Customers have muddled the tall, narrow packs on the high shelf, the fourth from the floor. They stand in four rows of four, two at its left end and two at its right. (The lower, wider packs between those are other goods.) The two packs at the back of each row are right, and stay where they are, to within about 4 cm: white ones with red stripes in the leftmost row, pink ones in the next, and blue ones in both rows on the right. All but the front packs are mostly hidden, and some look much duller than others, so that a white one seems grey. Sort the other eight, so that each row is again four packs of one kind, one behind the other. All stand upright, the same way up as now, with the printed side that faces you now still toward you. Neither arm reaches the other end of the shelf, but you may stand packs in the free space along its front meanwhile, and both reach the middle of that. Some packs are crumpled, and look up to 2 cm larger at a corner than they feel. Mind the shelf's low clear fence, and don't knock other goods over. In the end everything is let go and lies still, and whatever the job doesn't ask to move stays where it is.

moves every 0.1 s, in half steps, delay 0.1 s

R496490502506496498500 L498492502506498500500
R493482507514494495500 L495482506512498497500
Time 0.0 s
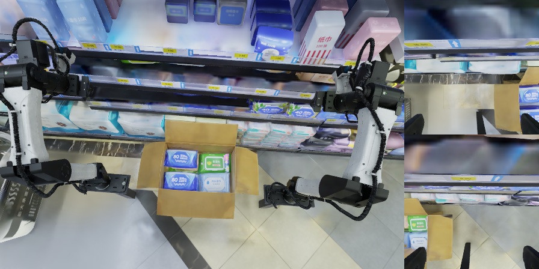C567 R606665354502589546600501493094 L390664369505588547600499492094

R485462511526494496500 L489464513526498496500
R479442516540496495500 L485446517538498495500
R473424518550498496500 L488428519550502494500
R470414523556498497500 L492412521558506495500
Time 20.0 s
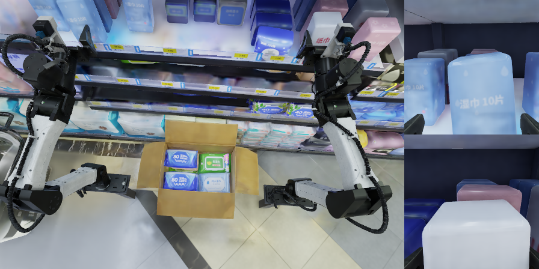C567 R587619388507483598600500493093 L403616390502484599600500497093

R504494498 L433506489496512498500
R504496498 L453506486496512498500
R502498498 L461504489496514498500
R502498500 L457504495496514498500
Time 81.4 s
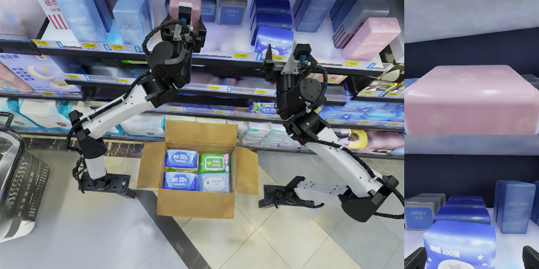C567 R556617372508482598600499492093 L487608392507481598599512495074

L401404420520508474490
L397414416520508474490
L405436419516508481490
L400436428514506481490
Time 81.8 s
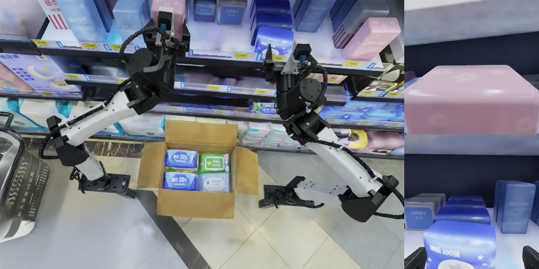C567 R556617372508482598600499492093 L478605386507479598599510495074

L393436439516506481490
L391442447515506483490
L386442455515506483490
L381442466515508483490
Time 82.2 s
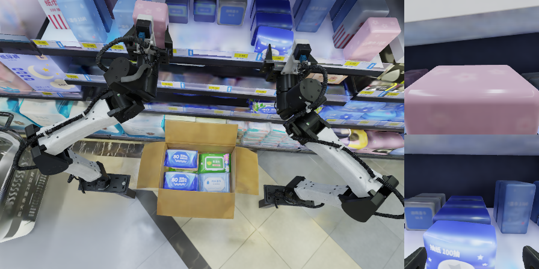C567 R556617372508482598600499492093 L465604379506478597600509495074

L381450472513508485490
L413458471511510489490
L423464472511512491490
L426472474509514493490
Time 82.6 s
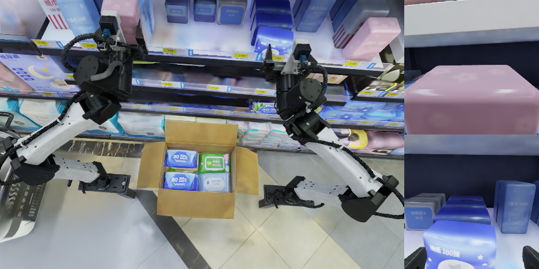C567 R556617372508482598600499492093 L448601379502476597600504499074

L412478477510512495490
L427470472509512493490
L427464466511514491490
L425464466511516491490
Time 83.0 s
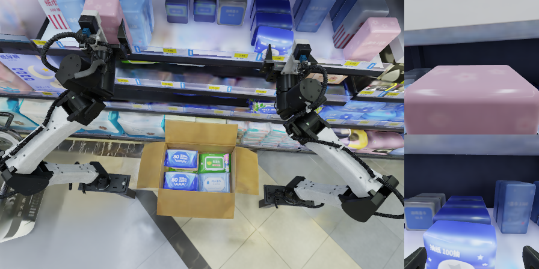C567 R556617372508482598600499492093 L436602380502477597600505499074

L411472471511514493490
L433470467511514493490
L441468465511516493490
L439468469513518493490
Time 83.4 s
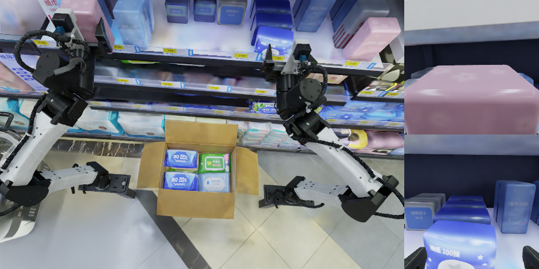C567 R556617372508482598600499492093 L423602381500478597600504501074

L423472472511516493490
L441468467513514493490
L453462460515518493490
L453460460518520495490
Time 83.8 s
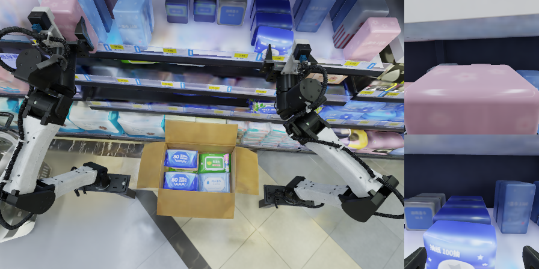C567 R556617372508482598600499492093 L409604383499480598600503502074

L433462463518518495490
L453460460518516497490
L467456459520520496490
L469452458520522498490
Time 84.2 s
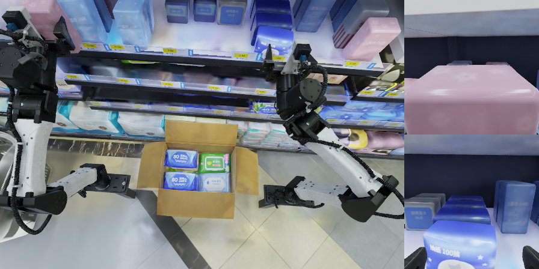C567 R556617372508482598600499492093 L395605384496481598600500504074

L449452460520518500490
L446450472520516502490
L461450491522520504490
L494448495523522506490
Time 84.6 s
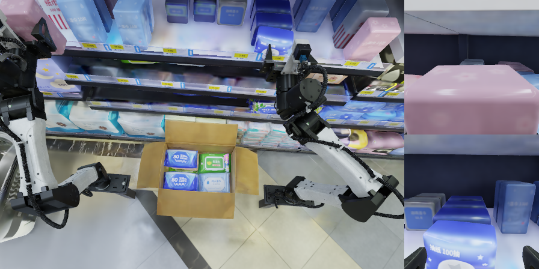C567 R556617372508482598600499492093 L381606384497483598600496503074

L507440513525520508490
L514426523529516512490
L507424540529512512490
L504432552527508510490
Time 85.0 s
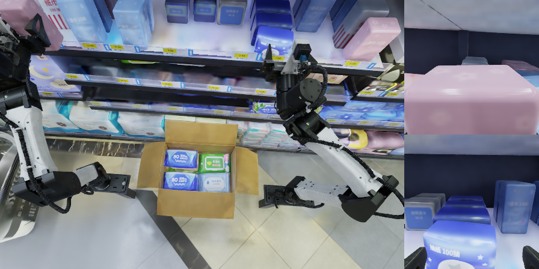C567 R556617372508482598600499492093 L376608392502484599600493497074

L510434549527506510490
L518434529525504510490
L522458518519502510490
L521478510513502509490
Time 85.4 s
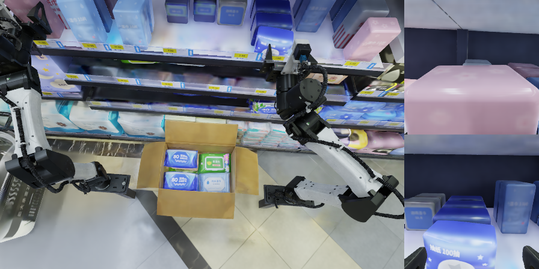C567 R556617372508482598600499492093 L374609404505483598600494494074

L518470497517500511490
L515478491515498511490
L515486487513498511490
L517488487513498511490
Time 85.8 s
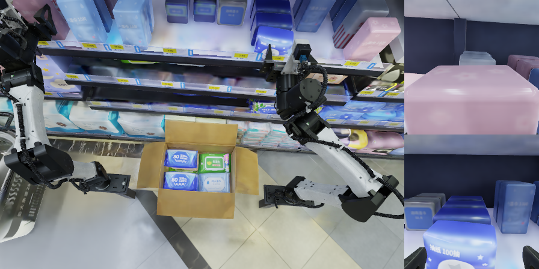C567 R556617372508482598600499492093 L374614407506487599599493493074

L517480485513498513490
L515478485513498511490
L515478483511498509490
L513484483511498507490
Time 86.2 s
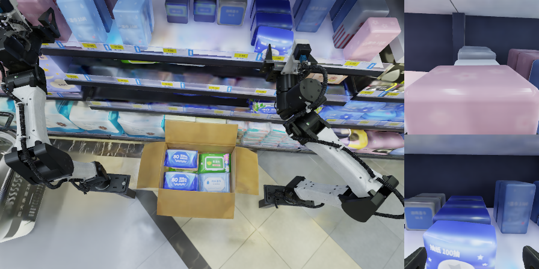C567 R556617372508482598600499492093 L375616408507488599600495493074

L513490485509498507490
L513496485506498505490
L513500485504498506490
L513504485
